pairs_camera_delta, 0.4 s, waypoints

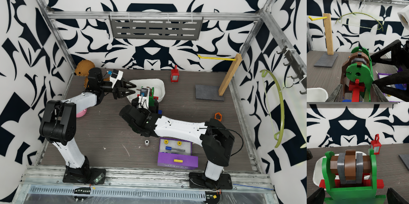R -27 -14 835, 17 -64 75, 99 13 -11, 78. L -98 -64 848, 100 8 -4, -9 81 -58, 37. Camera 925, 0 -57 -82

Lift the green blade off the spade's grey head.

R: position x=-2 y=-7 z=+13 rotation rx=-0.8 ry=-1.4 rz=-1.5 grip=+1 | L: position x=+0 y=-1 z=+0 rotation rx=+0.3 ry=-0.1 rz=-0.2 grip=+1
